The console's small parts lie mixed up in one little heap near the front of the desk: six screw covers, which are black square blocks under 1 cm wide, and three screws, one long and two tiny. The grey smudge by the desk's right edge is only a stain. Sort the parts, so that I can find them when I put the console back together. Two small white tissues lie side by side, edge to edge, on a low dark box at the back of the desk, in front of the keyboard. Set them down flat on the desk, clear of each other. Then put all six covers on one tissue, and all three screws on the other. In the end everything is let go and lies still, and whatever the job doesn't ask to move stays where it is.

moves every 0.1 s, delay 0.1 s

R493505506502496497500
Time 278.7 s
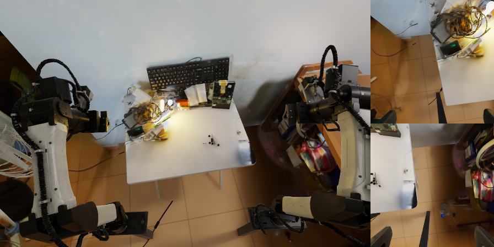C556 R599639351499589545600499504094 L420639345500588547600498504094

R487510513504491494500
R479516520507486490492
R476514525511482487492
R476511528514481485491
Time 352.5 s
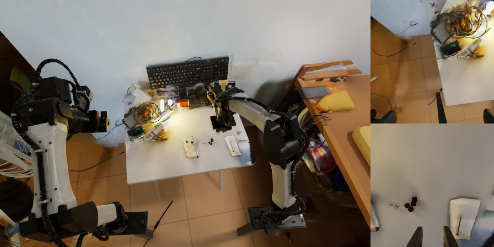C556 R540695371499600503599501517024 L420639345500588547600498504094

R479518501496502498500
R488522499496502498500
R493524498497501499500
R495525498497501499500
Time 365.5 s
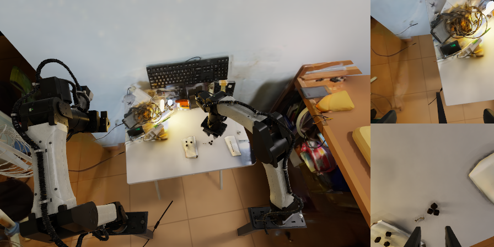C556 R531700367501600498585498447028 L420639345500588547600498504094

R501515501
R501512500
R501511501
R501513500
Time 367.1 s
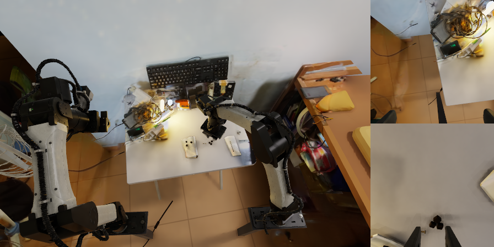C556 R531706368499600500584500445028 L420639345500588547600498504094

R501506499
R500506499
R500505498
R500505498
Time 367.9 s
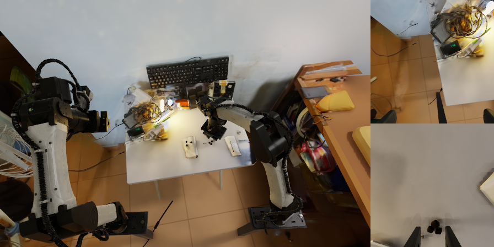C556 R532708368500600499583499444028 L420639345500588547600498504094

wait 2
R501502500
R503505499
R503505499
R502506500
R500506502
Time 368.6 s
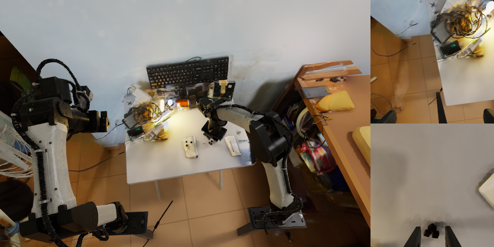C556 R532709367501600498583498444028 L420639345500588547600498504094

R500507502
R500506501
R500503501
hold
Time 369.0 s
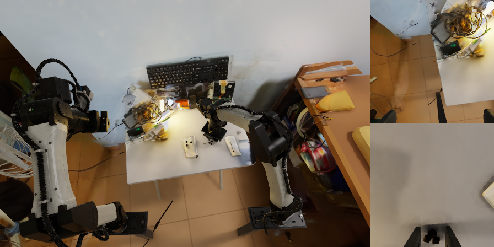C556 R532711367500600498583499444028 L420639345500588547600498504094

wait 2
R500501501501499500495
R500501501501499500495
R500501501501499500495
R501501500500499499495
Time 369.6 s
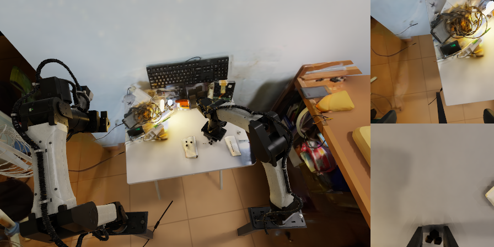C556 R532711368500600499583500444023 L420639345500588547600498504094

R502501500500499499495
R502501499500499499495
R503501499500499499495
R502501498500500499495
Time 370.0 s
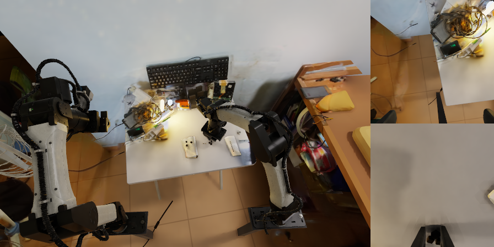C556 R532711368499600499583500444016 L420639345500588547600498504094

R502501498500500499495
R502501499500500499495
R502500499500500499495
R502501499499500499495
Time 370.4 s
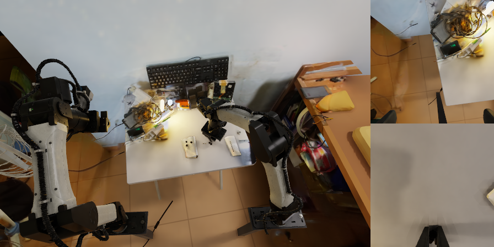C556 R532711368499600500583500445009 L420639345500588547600498504094

R501500499499500499495
R501500499499500499495
R501488499499500499508
R500475499
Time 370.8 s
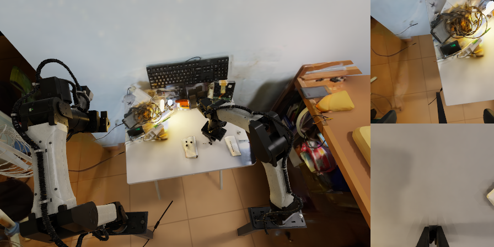C556 R532711368499600500583500445009 L420639345500588547600498504094

R495465498500498499500
R490457499500497499500
R481461498501489500500
R475469495500482500500
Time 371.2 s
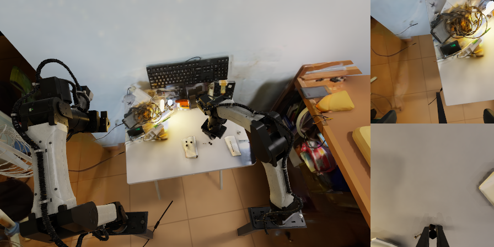C556 R532707369500600499583500445009 L420639345500588547600498504094

R468480490499475499500
R464487489498473498500
R464491489498472498500
R464490490498472498500
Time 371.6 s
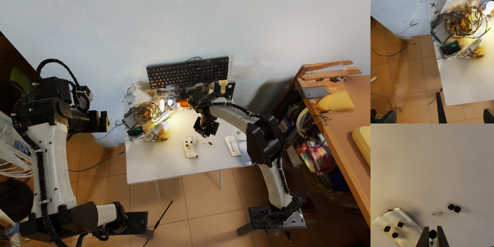C556 R521701368499600501594501465009 L420639345500588547600498504094

R466489491499471498500
R467489491499472499500
R479490491499479499500
R486495492498485498500
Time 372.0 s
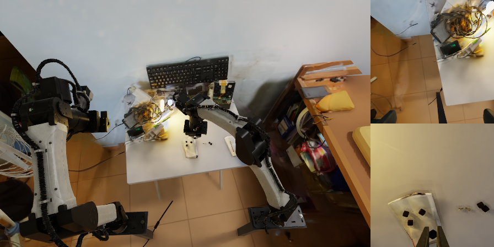C556 R510700366499600501600501492009 L420639345500588547600498504094

R490500493498489498500
R491505495499492499500
R493507494500495499500
R494505495500496500500
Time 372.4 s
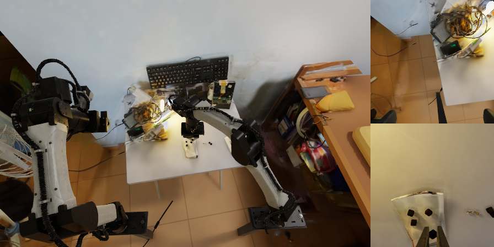C556 R508702366501600499600499501009 L420639345500588547600498504094

R494505498
R492503501502498502500
R492503501502499502500
R492504501
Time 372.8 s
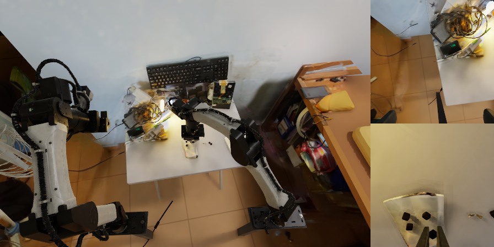C556 R508705364502600497600498504009 L420639345500588547600498504094

R492504501502499502500
R492503501502499502500
R492501501
R492498501502499502500
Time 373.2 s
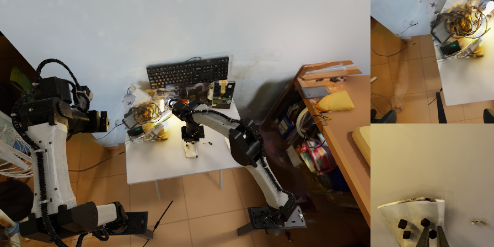C556 R508708364502600497600498504009 L420639345500588547600498504094

R492496501
R493496501
R493496501
R492496501
R493496501
R493496501
R494496501
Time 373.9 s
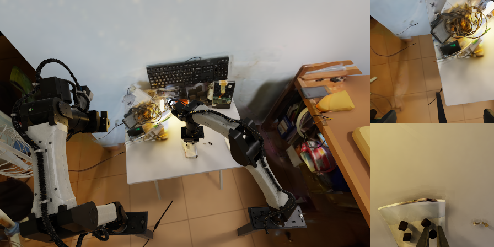C556 R508709364502600498600498504009 L420639345500588547600498504094

R495496502
R497497502
R499498502
hold
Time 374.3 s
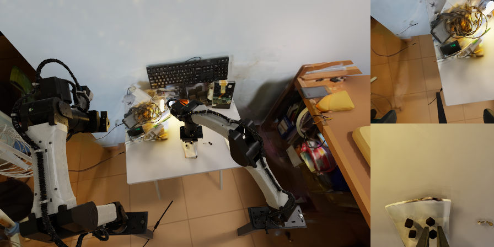C556 R506708364501600499600499505009 L420639345500588547600498504094

hold
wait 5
R501500500500500500514
R501500500500500500510
R501500500500500500505
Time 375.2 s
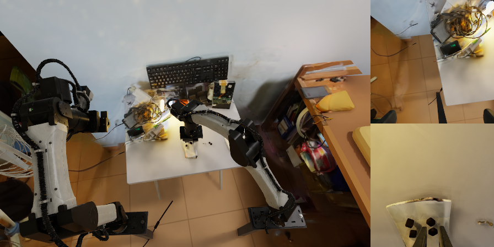C556 R506708364501600499600500505014 L420639345500588547600498504094

hold
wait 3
R503486499
R505473499
R512469498500494500500
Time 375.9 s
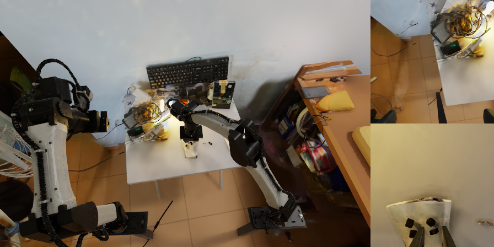C556 R506707364500600499600500505020 L420639345500588547600498504094

R520469496499487500500
R531476493499480499500
R539478492499475499500
R539479492500472500506
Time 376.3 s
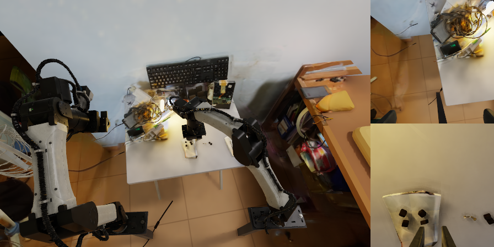C556 R509704365501600499599499514020 L420639345500588547600498504094

R535481497502470502506
R532484499503469504506
R531485500504469504500
R526487502504471504500
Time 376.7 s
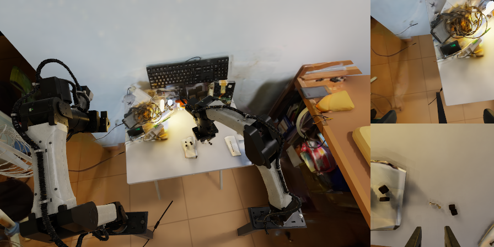C556 R524702362504600495591499541027 L420639345500588547600498504094

R520489503504473504500
R511496503504481504500
R506502501504488503500
R503503501504493503500
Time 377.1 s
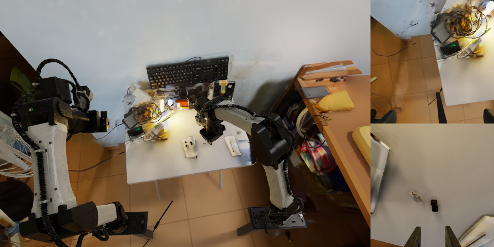C556 R531704363503600495580500560028 L420639345500588547600498504094

R501499503504496503500
R500496504505498503500
R500496504504499503500
R501497502503499502500
